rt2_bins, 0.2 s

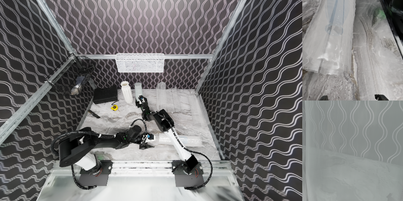R 586 59 41, 93 37 0, 37 -93 0, 74. L 146 -70 56, -3 -85 -52, -100 3 2, 55. Camera -55 -60 800, 63 0 -78, 0 -100 0

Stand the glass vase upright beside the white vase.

0 128 128 126 127 130 128 166 128 128 128 128 128 128 109
